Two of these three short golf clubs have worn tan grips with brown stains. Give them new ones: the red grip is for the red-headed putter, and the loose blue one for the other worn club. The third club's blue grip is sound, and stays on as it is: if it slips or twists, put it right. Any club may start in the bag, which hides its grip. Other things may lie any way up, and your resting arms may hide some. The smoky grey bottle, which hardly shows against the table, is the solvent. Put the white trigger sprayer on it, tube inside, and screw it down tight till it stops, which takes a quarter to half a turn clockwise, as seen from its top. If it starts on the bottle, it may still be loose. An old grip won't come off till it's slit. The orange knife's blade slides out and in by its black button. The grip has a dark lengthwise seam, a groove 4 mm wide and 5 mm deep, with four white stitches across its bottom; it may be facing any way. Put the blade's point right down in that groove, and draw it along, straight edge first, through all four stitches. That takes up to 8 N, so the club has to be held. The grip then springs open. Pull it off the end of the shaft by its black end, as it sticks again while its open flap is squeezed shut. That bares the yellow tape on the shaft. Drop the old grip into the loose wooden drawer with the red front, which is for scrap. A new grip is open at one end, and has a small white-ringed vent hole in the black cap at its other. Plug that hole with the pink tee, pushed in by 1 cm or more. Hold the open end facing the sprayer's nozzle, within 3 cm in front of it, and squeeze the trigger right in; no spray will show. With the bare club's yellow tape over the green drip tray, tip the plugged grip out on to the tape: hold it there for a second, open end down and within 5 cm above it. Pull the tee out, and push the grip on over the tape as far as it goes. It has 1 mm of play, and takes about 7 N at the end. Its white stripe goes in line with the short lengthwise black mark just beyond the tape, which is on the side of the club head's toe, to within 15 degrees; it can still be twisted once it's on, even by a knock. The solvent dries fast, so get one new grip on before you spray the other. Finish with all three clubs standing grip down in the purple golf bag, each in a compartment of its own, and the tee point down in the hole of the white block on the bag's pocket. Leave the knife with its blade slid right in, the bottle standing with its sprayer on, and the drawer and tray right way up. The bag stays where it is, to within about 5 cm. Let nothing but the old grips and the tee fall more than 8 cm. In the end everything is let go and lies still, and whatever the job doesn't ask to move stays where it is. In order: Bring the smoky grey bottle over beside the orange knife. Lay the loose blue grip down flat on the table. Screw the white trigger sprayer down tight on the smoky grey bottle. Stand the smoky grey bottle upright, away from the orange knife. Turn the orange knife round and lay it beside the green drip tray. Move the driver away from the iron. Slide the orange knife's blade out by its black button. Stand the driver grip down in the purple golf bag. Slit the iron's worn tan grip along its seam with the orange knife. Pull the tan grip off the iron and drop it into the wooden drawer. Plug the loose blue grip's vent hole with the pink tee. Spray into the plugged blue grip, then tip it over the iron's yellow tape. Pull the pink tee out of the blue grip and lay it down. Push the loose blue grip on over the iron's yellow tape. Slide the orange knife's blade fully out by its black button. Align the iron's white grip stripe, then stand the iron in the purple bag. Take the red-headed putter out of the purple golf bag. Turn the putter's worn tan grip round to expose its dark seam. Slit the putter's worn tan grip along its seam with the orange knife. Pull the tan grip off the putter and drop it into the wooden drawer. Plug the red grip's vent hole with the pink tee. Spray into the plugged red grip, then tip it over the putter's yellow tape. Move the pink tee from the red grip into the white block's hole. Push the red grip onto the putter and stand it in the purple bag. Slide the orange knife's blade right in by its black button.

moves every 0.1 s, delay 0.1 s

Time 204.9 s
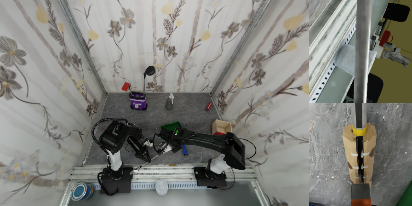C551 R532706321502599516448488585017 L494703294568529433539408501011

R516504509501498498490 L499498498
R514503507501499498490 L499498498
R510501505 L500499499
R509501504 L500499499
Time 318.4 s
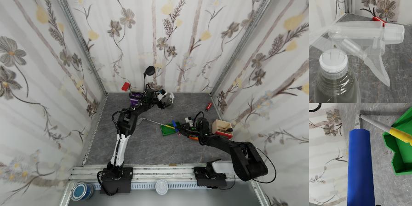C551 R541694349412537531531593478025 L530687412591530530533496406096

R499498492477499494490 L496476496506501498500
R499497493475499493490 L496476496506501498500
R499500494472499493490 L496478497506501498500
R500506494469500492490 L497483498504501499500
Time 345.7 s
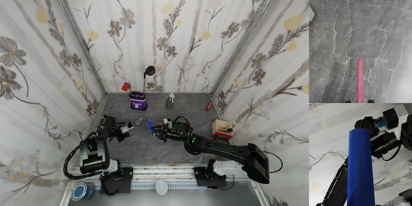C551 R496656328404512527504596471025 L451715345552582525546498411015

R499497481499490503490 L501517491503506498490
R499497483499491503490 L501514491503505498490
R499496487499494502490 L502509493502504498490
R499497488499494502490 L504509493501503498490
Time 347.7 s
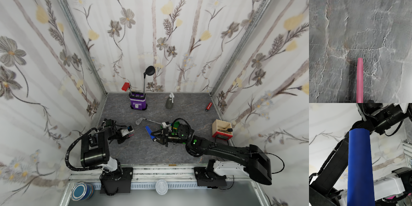C551 R496657321402512514507595470025 L449721345552581526541503409015

R499496497 L505503490498501497490
R500496498 L505503490498501497490
R500497499 L505504490498501497490
R500497500 L505503491498501497490
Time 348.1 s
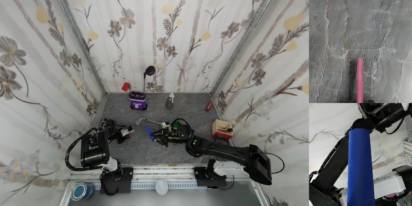C551 R496656320402511513506595470025 L450722345552581526541503409015

R500498500 L504503492498501497490
L504502493499501497490
L504502493499501497490
L503502493
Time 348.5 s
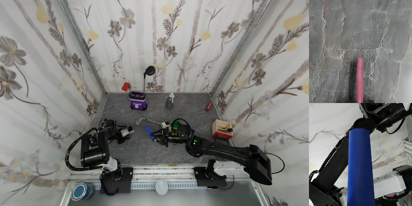C551 R496656320401511513506595470025 L450722344553581526540503409015

L503503493
L503503493
L503503493
L503503493
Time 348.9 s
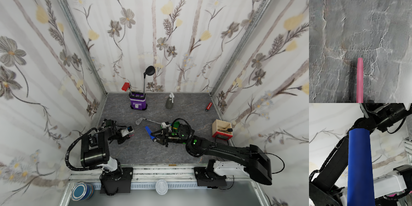C551 R496656320401510513506595470025 L450722344553581526540503408015

L503503493
L503503493
L503503493
L503502494
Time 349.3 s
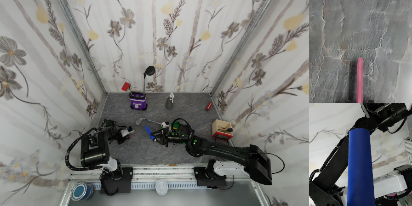C551 R496655320401510513506595470025 L450722344554580525540502408015

L502501496
L502500498
L501500498
L501500498
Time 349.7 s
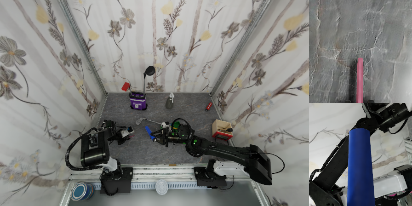C551 R496655320401510513506595470025 L450722343555580525540501408015

L501501498
L501501498
L501500498
hold
hold
L501500499499500500520
L501500498499500500520
L501500499499500500517
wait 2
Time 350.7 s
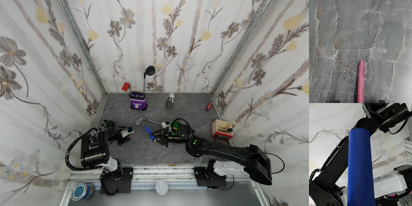C551 R496655320401510513506595470025 L450722343555580525540501408033

hold
L491482495499499500500
L482465491498498500500
L482459495496494500500
L489463500495492500500
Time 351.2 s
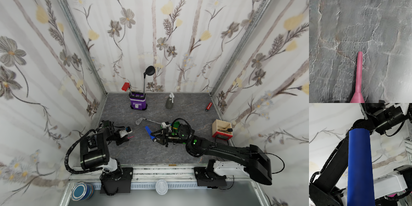C551 R496655320401510513506595470025 L446716342553580526544500410033

L502480500489488499500
L507491501484483498500
L509494507484479499500
L506494513485476500500
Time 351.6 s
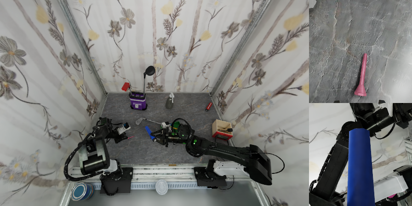C551 R496655320401510513506595470025 L448712342554581522553488416033

L505495517486474501500
L504495520488472502500
L505494522489472502500
L505494523490471502500
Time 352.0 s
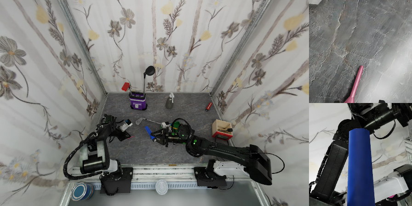C551 R496655320401510513506595470025 L452712344551584520569474433033

L505492525491471502500
L506492526492470501500
L506491527493470501500
L507491526493470500500
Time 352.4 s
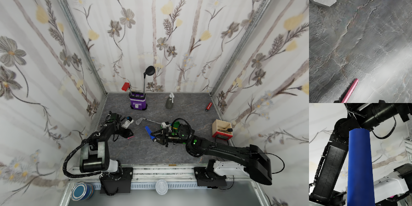C551 R496655320401510513506595470025 L457711347547586520582465456033

L509490526494470499500
L510490526494470499500
L511490526495470498500
L511490527495469498500
